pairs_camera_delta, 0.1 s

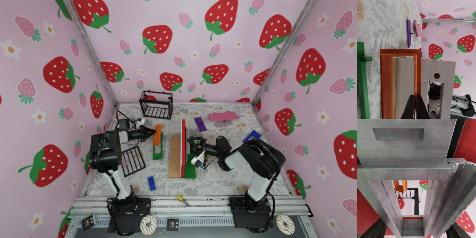R 57 140 811, -96 -23 18, 1 -62 -78, 72. L -151 80 907, 91 -12 40, 24 -64 -73, 2. Camera 878, 0 -62 -78

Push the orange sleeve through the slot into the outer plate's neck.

R: grip=-41 | L: position x=+23 y=-2 z=-18 rotation rx=+1.9 ry=-1.3 rz=-2.2 grip=-2
